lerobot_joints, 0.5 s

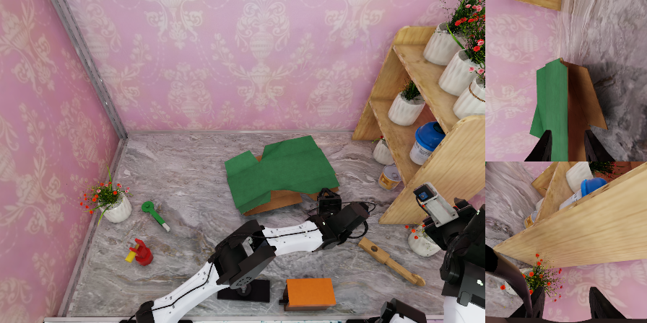R joints -29 33 53 -44 -5 -61, 212 -403 305, 83 -38 -42, 12 -60 79, 46. L joints -65 148 117 -5 -55 52, 387 -202 82, 93 -9 -35, -36 -11 -93, 33. Camera -117 69 891, 62 0 -78, 0 -100 0
{"right_j1.pos": -29.3, "right_j2.pos": 33.3, "right_j3.pos": 53.4, "right_j4.pos": -44.1, "right_j5.pos": -4.7, "right_j6.pos": -60.9, "right_grip.pos": 49, "left_j1.pos": -64.8, "left_j2.pos": 147.8, "left_j3.pos": 116.9, "left_j4.pos": -4.8, "left_j5.pos": -54.6, "left_j6.pos": 51.7, "left_grip.pos": 36}

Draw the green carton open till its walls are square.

{"right_j1.pos": -29.3, "right_j2.pos": 33.3, "right_j3.pos": 53.4, "right_j4.pos": -44.1, "right_j5.pos": -4.7, "right_j6.pos": -60.9, "right_grip.pos": 49, "left_j1.pos": -64.8, "left_j2.pos": 135.1, "left_j3.pos": 113.3, "left_j4.pos": -29.8, "left_j5.pos": -49.2, "left_j6.pos": 16.7, "left_grip.pos": 36}
